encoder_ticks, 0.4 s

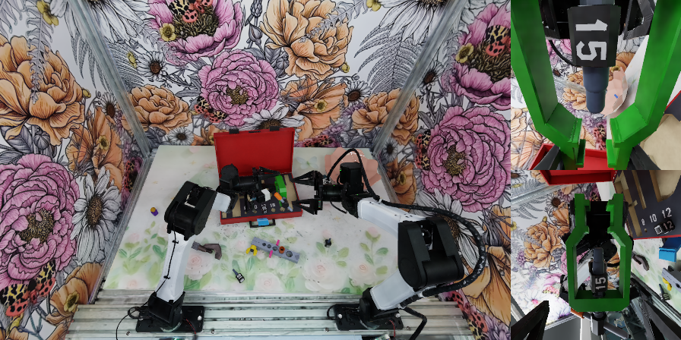R joints 9 92 51 9 -69 79, 339 -96 206, 16 97 -18, -34 -12 -93, 92. L joints -23 133 73 67 61 62, 427 -39 162, 10 -99 6, -34 -9 -94, 52. Camera -137 54 881, 65 -1 -76, -1 -100 1
2148,3090,2631,2152,1262,2949,92,1788,3558,2882,2815,2743,2757,52

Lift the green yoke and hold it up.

2152,3097,2621,2204,1244,2983,92,1787,3555,2881,2816,2736,2745,11
